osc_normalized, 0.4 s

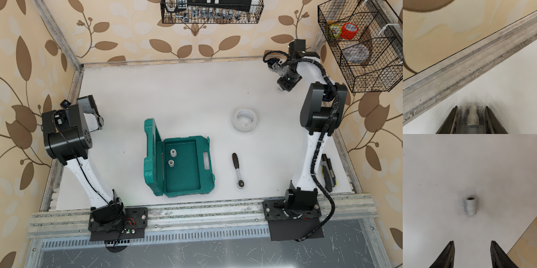R 519 -390 76, 33 -15 -93, 61 -72 34, 39. L 411 513 15, 42 65 -64, 84 -55 -1, 31. Camera -175 31 917, 49 -3 -87, -6 -100 0

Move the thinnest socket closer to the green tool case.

[0.002, -0.006, 0.002, 0.000, 0.000, 0.000, 0.15, 0.000, 0.000, 0.000, 0.000, 0.000, 0.000, 0.55]
